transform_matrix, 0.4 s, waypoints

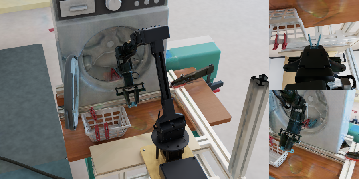R 227 42 121, -70 0 -71, -7 -99 7, 17. Camera -645 296 915, 74 -22 -63, -29 -96 0
matrix: 0.710 -0.072 -0.701 0.227 -0.102 -0.995 -0.002 0.042 -0.697 0.073 -0.713 0.121; gripper: 0.017

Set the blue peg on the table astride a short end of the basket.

matrix: 0.593 -0.052 -0.803 0.217 -0.090 -0.996 -0.002 0.058 -0.800 0.074 -0.596 0.122; gripper: 0.011
